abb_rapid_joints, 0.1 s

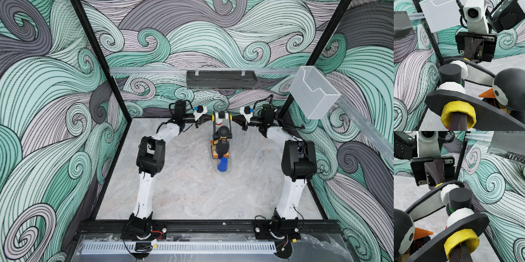R joints 1 118 87 11 -70 -32, 509 -138 234, 32 94 -11, 93 -28 25, 0. L joints -17 132 107 14 64 25, 509 -16 235, 14 -99 -8, -96 -11 -26, 0. Camera -138 68 869, 66 -1 -75, 0 -100 0
T_ROB_R: MoveAbsJ [1.2,118.4,87.4,11.5,-69.8,-32.3], vmax, fine, tool0;
T_ROB_R: g_MoveTo 0.0;
T_ROB_L: MoveAbsJ [-17.3,132.2,107.4,13.6,64.0,25.2], vmax, fine, tool0;
T_ROB_L: g_MoveTo 0.0;

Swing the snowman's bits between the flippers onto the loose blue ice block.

T_ROB_R: MoveAbsJ [1.8,119.0,87.2,12.4,-70.3,-31.8], vmax, fine, tool0;
T_ROB_L: MoveAbsJ [-17.7,133.1,107.9,12.2,64.6,25.4], vmax, fine, tool0;
